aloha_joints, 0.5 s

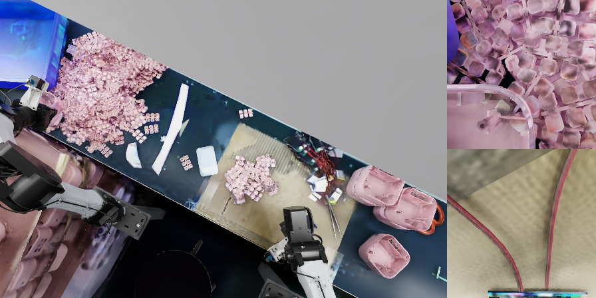R joints 32 78 37 -41 18 -118, 211 -234 26, 27 -19 -94, 51 86 -2, 76. L joints 72 100 67 -41 26 62, 185 637 78, 49 11 -87, 11 -99 -7, 35. Camera 149 2 1014, 18 9 -98, 46 -89 0
[1.254, 1.744, 1.174, -0.709, 0.447, 1.086, 0.37, 0.566, 1.357, 0.637, -0.722, 0.312, -2.060, 0.80]

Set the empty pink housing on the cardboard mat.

[1.241, 1.747, 1.146, -0.681, 0.436, 1.078, 0.36, 0.568, 1.375, 0.604, -0.630, 0.317, -2.072, 0.79]
